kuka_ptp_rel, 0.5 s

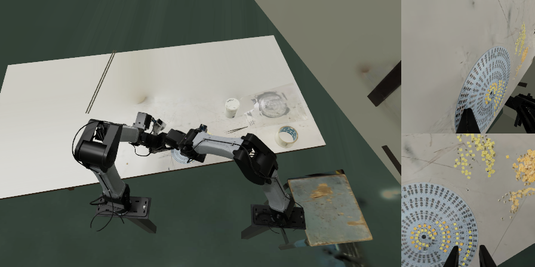R joints 62 123 89 -53 21 80, 246 30 35, 35 -12 -93, -32 -95 0, 24. L joints -10 100 38 -9 43 -23, 275 147 14, 12 -71 -69, 5 -69 72, 0. Camera -182 4 1000, 48 1 -88, 6 -100 2

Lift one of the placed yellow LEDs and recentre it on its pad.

R: PTP_REL {A1 -0.03, A2 -0.03, A3 -0.22, A4 0.02, A5 0.08, A6 0.15}
R: GRIP(23.3)
L: PTP_REL {A1 -0.08, A2 0.01, A3 0.03, A4 0.05, A5 -0.02, A6 -0.10}
L: GRIP(0.2)
